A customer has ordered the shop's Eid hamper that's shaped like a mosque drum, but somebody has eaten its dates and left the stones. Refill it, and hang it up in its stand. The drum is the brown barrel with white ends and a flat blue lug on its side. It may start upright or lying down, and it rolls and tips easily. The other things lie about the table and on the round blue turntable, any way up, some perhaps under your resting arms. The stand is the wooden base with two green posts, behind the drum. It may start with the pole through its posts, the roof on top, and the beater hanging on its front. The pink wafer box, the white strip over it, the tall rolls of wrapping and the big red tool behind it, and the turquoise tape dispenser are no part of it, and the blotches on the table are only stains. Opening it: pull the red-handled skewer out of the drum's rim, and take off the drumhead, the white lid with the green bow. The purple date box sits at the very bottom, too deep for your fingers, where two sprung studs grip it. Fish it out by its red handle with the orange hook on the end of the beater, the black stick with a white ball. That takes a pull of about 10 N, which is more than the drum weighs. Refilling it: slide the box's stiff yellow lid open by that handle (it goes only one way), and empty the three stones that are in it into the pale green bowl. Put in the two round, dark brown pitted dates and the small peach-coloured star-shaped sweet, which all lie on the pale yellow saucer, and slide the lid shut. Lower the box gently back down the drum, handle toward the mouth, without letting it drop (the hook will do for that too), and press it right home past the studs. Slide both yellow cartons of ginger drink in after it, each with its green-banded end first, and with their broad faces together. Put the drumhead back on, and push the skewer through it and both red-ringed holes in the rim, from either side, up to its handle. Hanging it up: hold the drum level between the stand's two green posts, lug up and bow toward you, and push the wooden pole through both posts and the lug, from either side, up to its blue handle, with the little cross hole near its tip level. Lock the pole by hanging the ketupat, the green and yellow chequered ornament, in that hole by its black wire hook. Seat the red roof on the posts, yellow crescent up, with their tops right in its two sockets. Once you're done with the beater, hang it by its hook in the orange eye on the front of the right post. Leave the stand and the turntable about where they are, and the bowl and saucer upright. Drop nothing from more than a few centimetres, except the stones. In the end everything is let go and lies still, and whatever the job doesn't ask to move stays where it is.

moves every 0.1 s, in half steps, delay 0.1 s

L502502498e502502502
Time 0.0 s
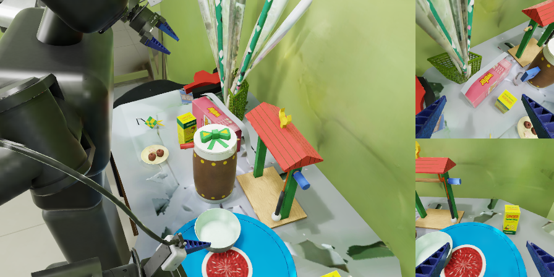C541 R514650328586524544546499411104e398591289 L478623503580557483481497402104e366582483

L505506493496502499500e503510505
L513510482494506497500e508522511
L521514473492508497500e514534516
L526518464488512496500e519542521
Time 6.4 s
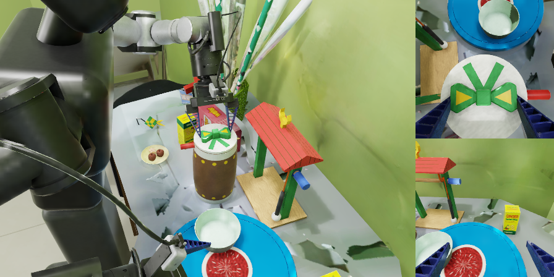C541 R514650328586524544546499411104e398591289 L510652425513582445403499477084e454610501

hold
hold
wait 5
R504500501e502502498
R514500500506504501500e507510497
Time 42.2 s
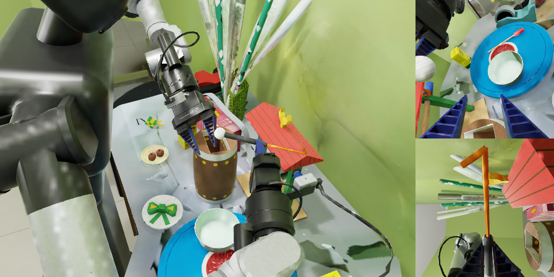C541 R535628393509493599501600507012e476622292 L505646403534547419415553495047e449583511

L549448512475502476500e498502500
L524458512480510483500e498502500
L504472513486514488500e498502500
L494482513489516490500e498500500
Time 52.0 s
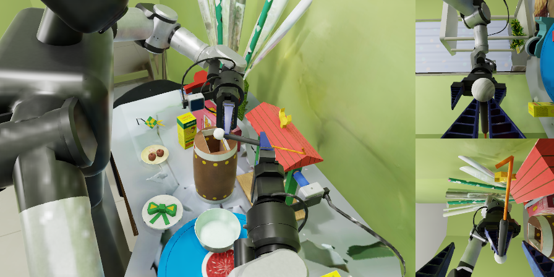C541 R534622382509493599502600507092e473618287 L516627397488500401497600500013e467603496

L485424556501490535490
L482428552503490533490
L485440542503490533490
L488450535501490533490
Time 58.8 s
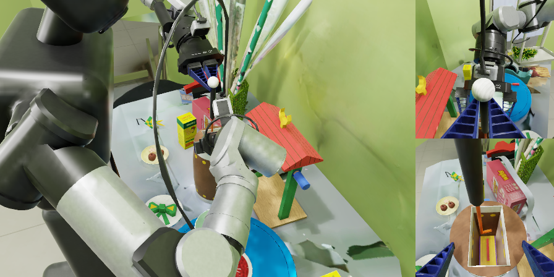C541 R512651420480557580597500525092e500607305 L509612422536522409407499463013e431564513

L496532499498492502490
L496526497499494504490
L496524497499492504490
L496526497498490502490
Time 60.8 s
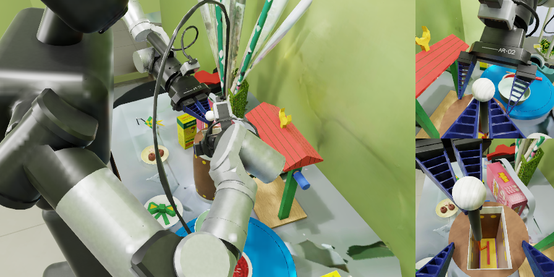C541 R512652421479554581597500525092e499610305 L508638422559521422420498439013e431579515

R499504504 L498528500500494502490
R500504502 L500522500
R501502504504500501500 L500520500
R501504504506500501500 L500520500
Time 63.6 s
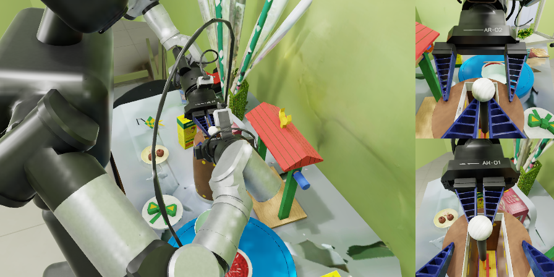C541 R511654424477543587597500525092e495617306 L509651422526520406404499473013e451586509

R500508498
R498508498
R499508496
R499508496
R499508496
R499508496
R499508496
R499508496
R499508496 L500492500
R499508496 L500484500
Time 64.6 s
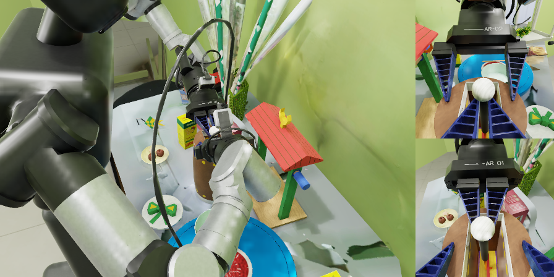C541 R511654424477543587597500525092e494617306 L510651422524521405403499475013e452585509

R499508496 L500478502
R499508496 L500478502
R501508496 L500476500
R501508496 L500470498
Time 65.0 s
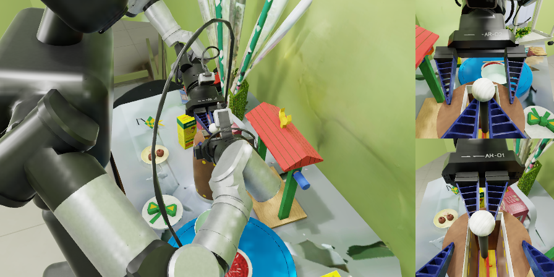C541 R511654424477543587597499525092e494617306 L510649423525522406403499475013e451583510

R499508496 L500472498
R499508496 L502478500
R499508496 L502478500
R499508496 L500476500
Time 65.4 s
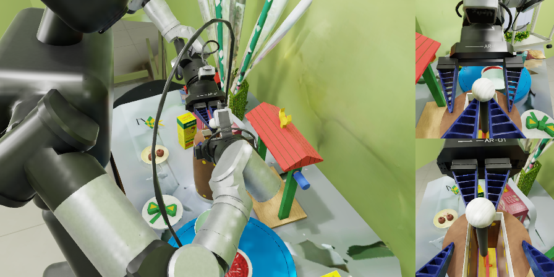C541 R511654424478543588597499525092e494617306 L510644422524521405403499475013e450580510

R499508496 L500460500
R499508496 L500444500
R499508496 L500438500
R499508496 L500438500
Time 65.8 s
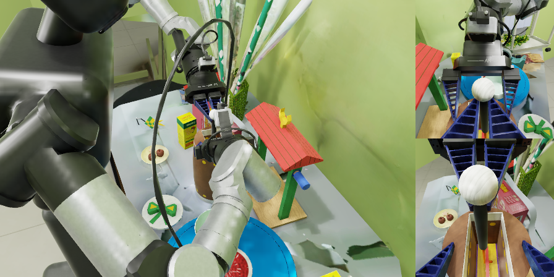C541 R511654424478543588597499525092e494617306 L510636423524521405403499475013e447575511

R499508496 L500438500
R499508496 L500438500
R499508496 L500436500
R499508496 L500436500
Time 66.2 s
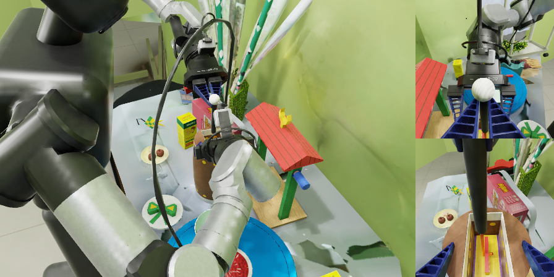C541 R511654424478543588597499525092e494617306 L510625423524521405403499475013e443569511

R499508496 L500438498
R499508496 L500438498
R499508496 L500438500
R499508496 L498436500
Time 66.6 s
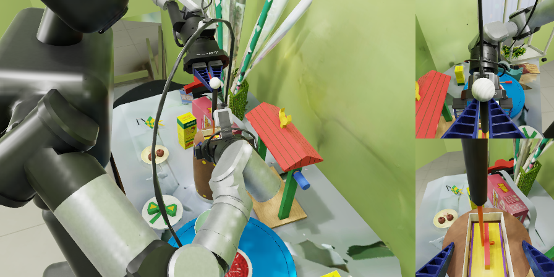C541 R511654424478543588597499525092e494617306 L510611423525521405403499475013e438563511

R499508496 L498438500
R499508496 L498438500
R499508496 L500462500
R499508496 L500486500
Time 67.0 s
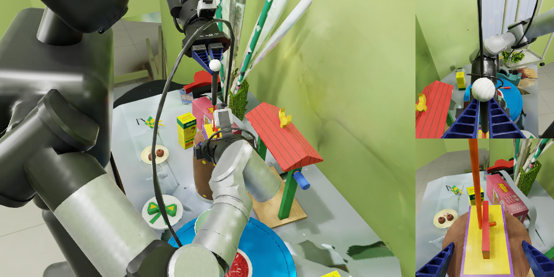C541 R511654424478543588597499525092e494617306 L510601423524521405403499475013e435560511

R499508496
R499508496
R499508496
R499508496
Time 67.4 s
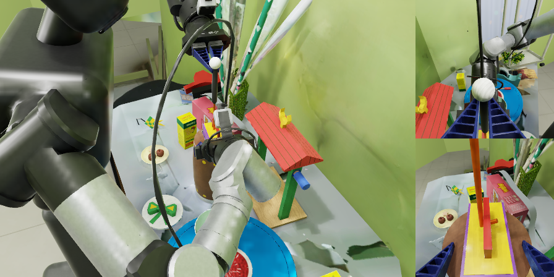C541 R511654424478543588597499525092e494617306 L510599422524521405403499475013e434560511

R499508496
R499508496
R499508496
R499508496
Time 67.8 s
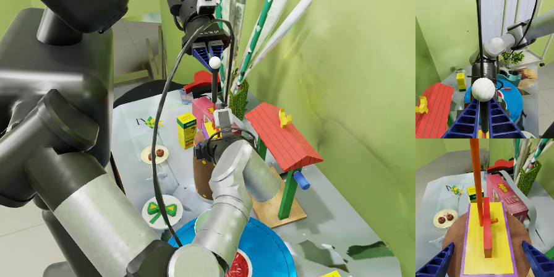C541 R511654424478543588597499525092e494617306 L510599423524521405403499475013e434560511

R499508496
R499498494
R499490492502500502500
R499480492
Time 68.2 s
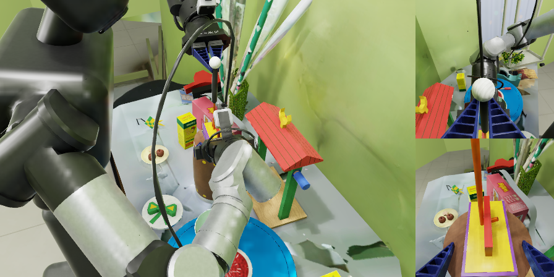C541 R511654424477543587597500525092e494617305 L510599423524521405403499475013e434560511

R501476496504500501500
R501474496
R501474496504500501500
R501472496506500501500
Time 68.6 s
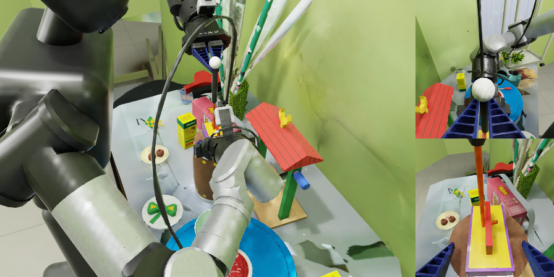C541 R511650422477541588597500525092e494615303 L510599423524521405403499475013e434560511

R499474496
R501484496502500500460
R500492500502500502460
R500496500500500500460
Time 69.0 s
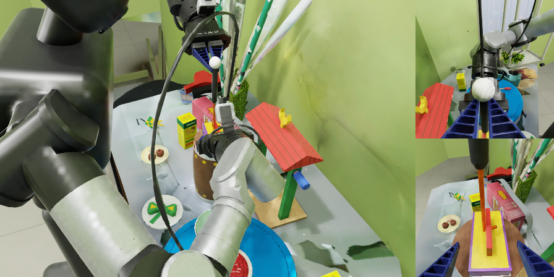C541 R511646421477539589597500525069e494615302 L510599423524521405403499475013e434560511

R500498500500500500460
R500498502500500500460
R500498502502500500469
R500496502502500500487
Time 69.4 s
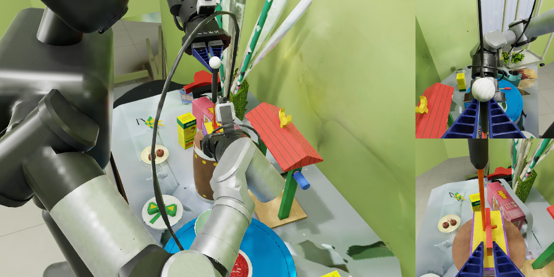C541 R511647421477539589597500525014e494615302 L510599423524521405403499475013e434560511

R498496502500500500494
R500496502500500500494
R500496502502498500494
L500510500
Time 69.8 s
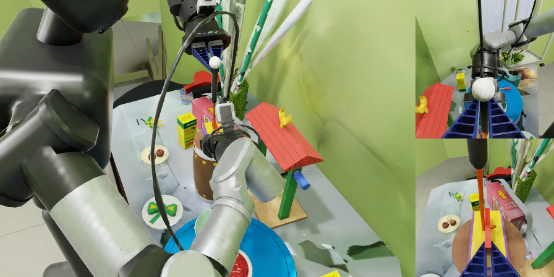C541 R512647421477539589597500524007e494615302 L510599423524521405403499475013e434560511

L500518500
R498496502 L488516496
R498496502 L477508492
L471502491
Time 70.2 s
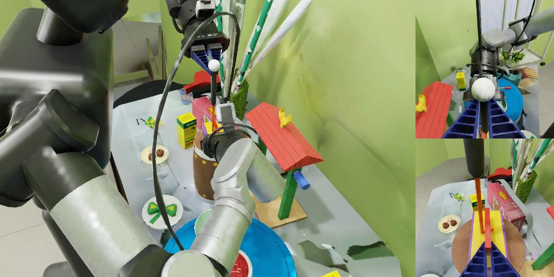C541 R512646421477539589597500525007e494615302 L508601422525521405403500475013e434560511

L471502491
R498478502 L481476495
R500458502 L488450496
R502448500 L492434497
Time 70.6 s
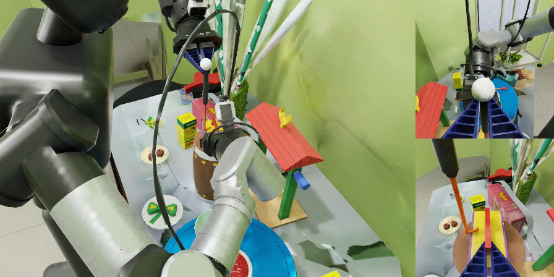C541 R511645421477539589597501525007e494614302 L504599421525521405403498474013e429559511

R502450500 L492434497
R500470500 L496462497
R500490500 L498488498
hold
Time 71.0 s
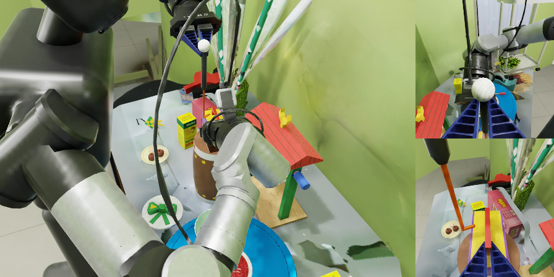C541 R511636422477538589597500525007e496610301 L503587421525521405403499475013e425557511

hold
L491484517
L482468536
L483460546
L483460544
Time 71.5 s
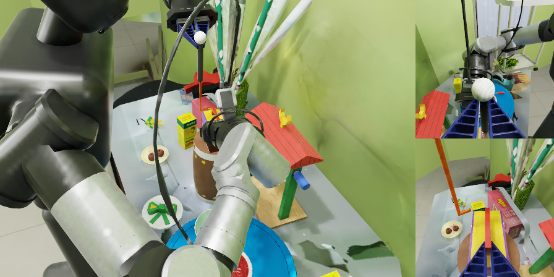C541 R511636422477538589597500525007e496610301 L501583426524521405403499475013e422557511

L492476525
L499494508
hold
hold
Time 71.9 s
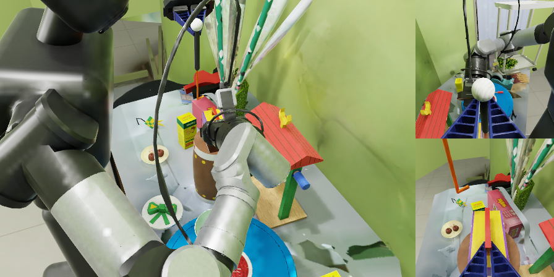C541 R511636422477538589597500525007e496610301 L499579430525521405403499475013e418557510

L498504500e502500500
L498516500503500505490e502500500
L496534501506502511490e506500501
L491550503510502514490e510500502
L487566504514502516490e510500502
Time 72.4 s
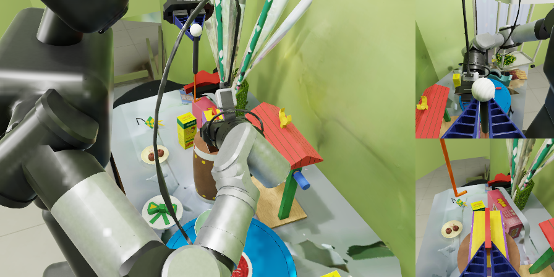C541 R511636422477538589597500525007e496610301 L498584430523525406403496475013e419557510

L483578505517502521490e514502502
L478590509520504526490e518502503
L471598514522504528490e520504503
L465606519524502530490e518504503
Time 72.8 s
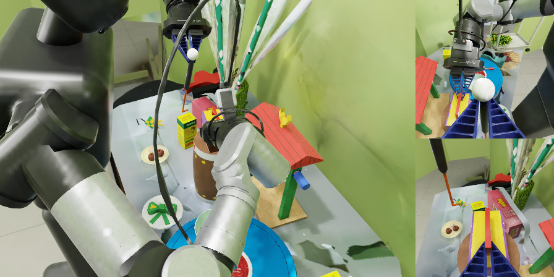C541 R511636422477538589597500525007e496610301 L495601433516541411404484475013e421557511

L458612524526502530490e518506503
L453616531528504531490e522510503
L448616536529504533490e524512504
L443616540531502533490e521516505
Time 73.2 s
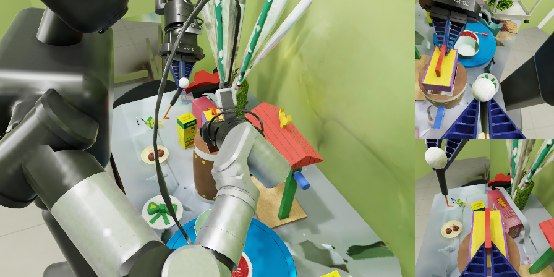C541 R511636422477538589597500525007e496610301 L488621438506559419408471472013e425558511

L438614545531500531490e519520505
L438610549532500529490e515524506
L435606552534500528490e517528507
L435600552535500524490e513530506
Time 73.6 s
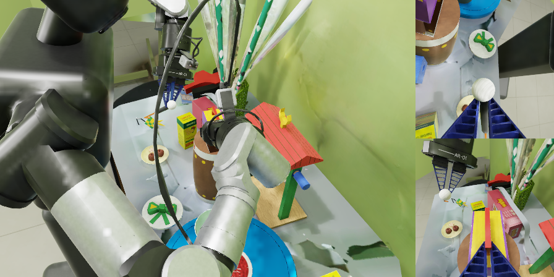C541 R511636422477538589597500525007e496610301 L474648450489579439417459462013e429562512

L437594555533500521490e511532506
L439588553531498519490e511534506
L443584554530498517490e507534505
L445578550530498513490e505536505
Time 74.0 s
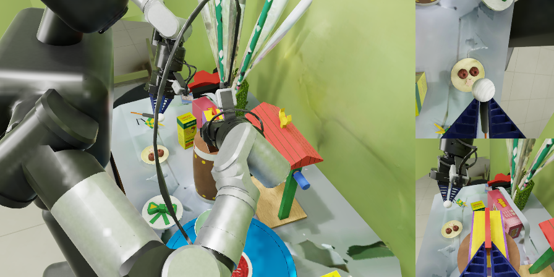C541 R511636422477538589597500525007e496610301 L462668463478589461424459450013e431569514

L452572549529496509490e499538504
L455566541525496506490e495538503
L459562540526494504490e495538503
L464556535524494502490e491536503
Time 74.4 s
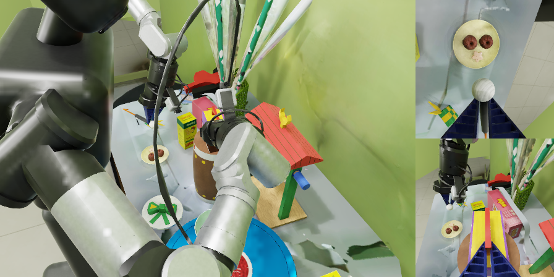C541 R511636422477538589597500525007e496610301 L454683474474595481428468438013e431576514

L469552529520494499490e489536502
L474546524519492497490e486534500
L478542521517492495490e484532499
L481538517515492494490e484528499
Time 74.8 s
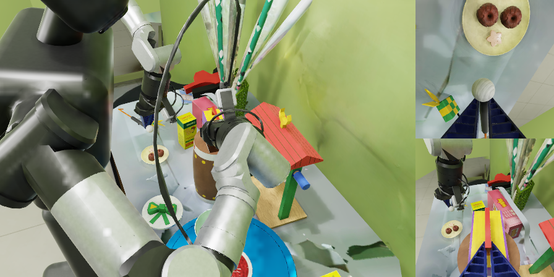C541 R511636422477538589597500525007e496610301 L449693482477597496431481430013e429583515

L482532513513492494490e484526499
L486528510511492492490e482524499
L489524508509492491490e482522497
L489520504509494493490e486518498
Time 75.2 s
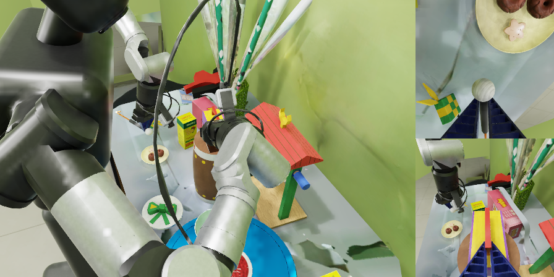C541 R511636422477538589597500525007e496610301 L447700486484599505435493425013e425588515

L491516503507494495490e488516498
L492512499503496496490e488512498
L494508501503496496490e492508499
L496506497e496506499
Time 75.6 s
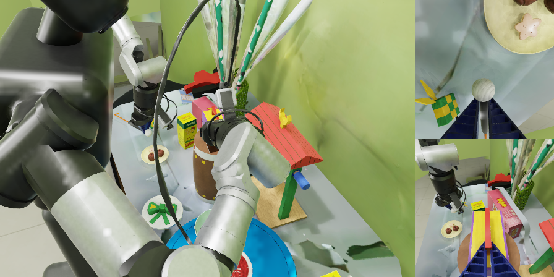C541 R511636422477538589597500525007e496610301 L446703487488599509437500422013e423590514

L497504495e498506500
L497502495
hold
hold
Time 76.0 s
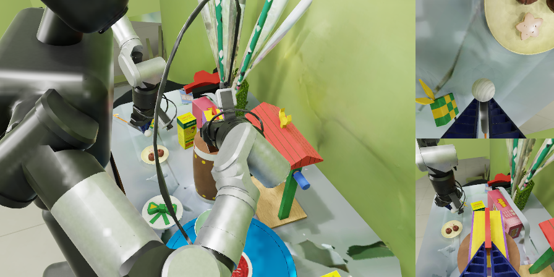C541 R511636422477538589597500525007e496610301 L445703487488599510438500422013e422591514

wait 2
L500508498
L500516498
L498520500
L496520499
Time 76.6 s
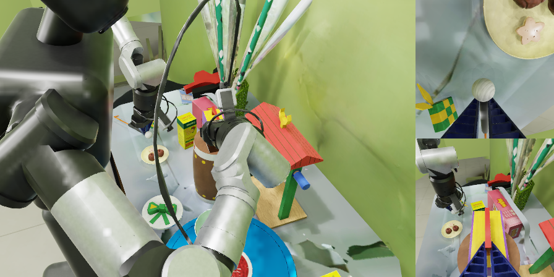C541 R511636422477538589597500525007e496610301 L446705487488599509438500422013e422593514

L498520500
L498520500
L498512500500500502530
L496504501500500502530
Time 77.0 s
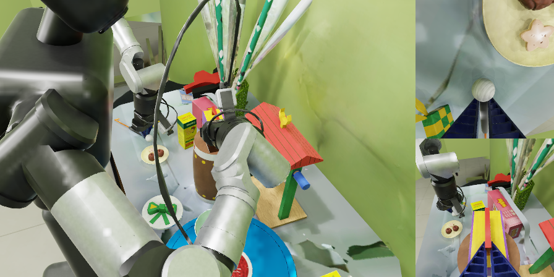C541 R511636422477538589597500525007e496610301 L445709487488599509438500422016e422596513

L498502500500500500523
L500500500500502500505
hold
hold
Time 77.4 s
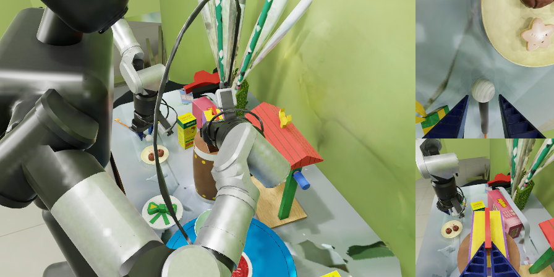C541 R511636422477538589597500525007e496610301 L445709487488599510437500422043e422596513

hold
L502478498
L505456497
L511446496
L511446494
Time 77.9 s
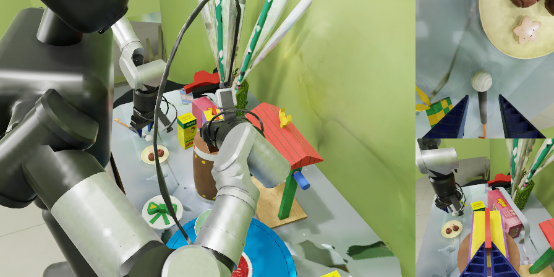C541 R511636422477538589597500525007e496610301 L445703486487599509437499422043e423592514

L509468497
L506490501
hold
hold
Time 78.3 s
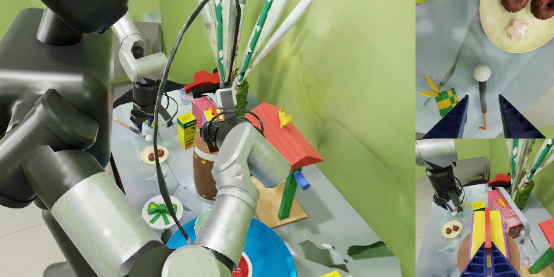C541 R511636422477538589597500525007e496610301 L446698485487599509437499422043e423587515

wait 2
L528466478493506495500
L554434456485514490500
L569420446484518485500
L565420446484518487500
L565420446482518487500
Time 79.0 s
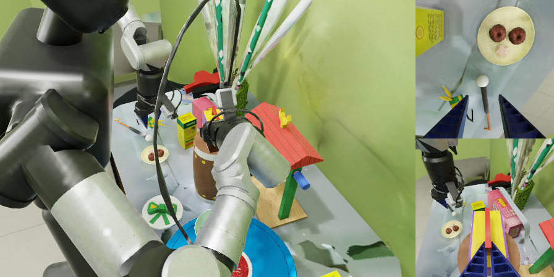C541 R511636422477538589597500525007e496610301 L456685477494600500430496428043e425580515

L567420446482518485500
L567420448484518485500
L567420448484518487500
L569420448484518487500
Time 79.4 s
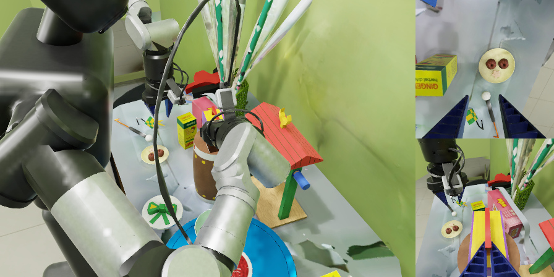C541 R511636422477538589597500525007e496610301 L469668465501599487421493439043e428572514

L569420450484516485500
L567420448482516485500
L567422448482516487500
L569420448482516487500
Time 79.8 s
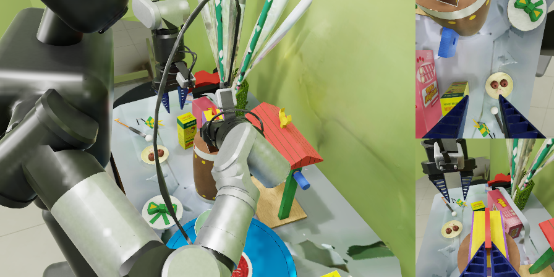C541 R511636422477538589597500525007e496610301 L481652454507596474414493450043e432571514

L567418446482518487500
L567418446482516487500
L567420446482516487500
L567420446482518485500e557502485
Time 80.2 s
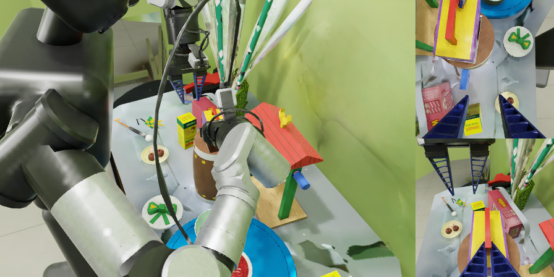C541 R511636422477538589597500525007e496610301 L495635443511591460408495462043e441575513

L568422444482518487500e558494481
L544458465489510492500
L519494485494502497500
L507510493
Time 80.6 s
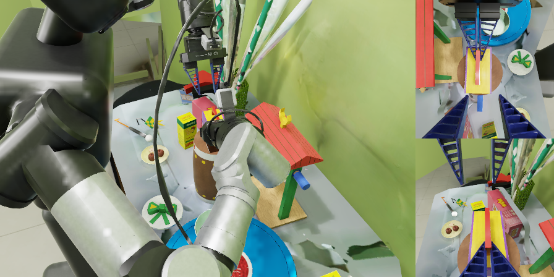C541 R511636422477538589597500525007e496610301 L505623434514586450404499472043e450576510

L507510495498502500500e500490498
L505508495e498486500
L506506499
L505506497498502500500
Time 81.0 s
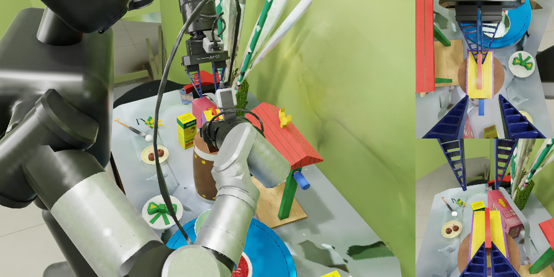C541 R511636422477538589597500525007e496610301 L506625433513585449404499473043e451575510

L505504495
L503506494
L505506497e500492500
L505506497498502498500e498488500
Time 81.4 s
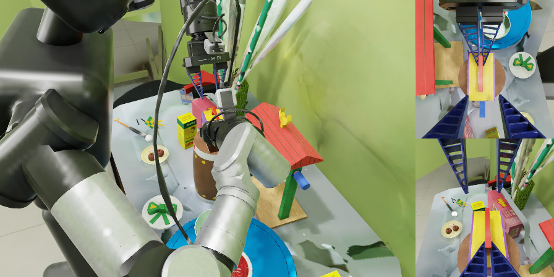C541 R511636422477538589597500525007e496610301 L507626432513584448404499474043e451575509

L504506499
L503506496
L503506496
L505506495
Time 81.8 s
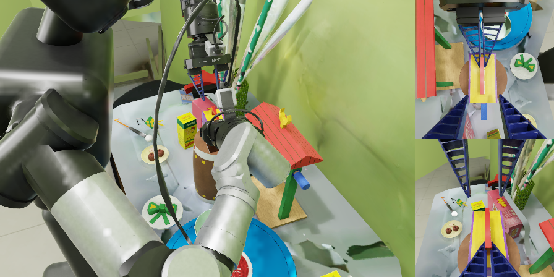C541 R511636422477538589597500525007e496610301 L508626431514584447403500474043e451574509

L505506495498502500500
L505504497
hold
hold
